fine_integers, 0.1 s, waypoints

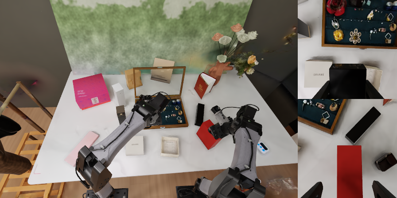R 281 -346 192, 51 9 -86, 39 -91 14, 77. L 314 2 224, 43 -7 -90, 7 -99 12, 50. Camera -71 43 879, 63 -4 -78, -4 -100 2
28081,-34570,19217,29312,6589,8306,7662,31424,167,22357,29684,1474,6622,4964

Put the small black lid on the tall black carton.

28082,-34583,19230,29322,6551,8297,7680,37286,14064,23440,30904,3146,5515,4736
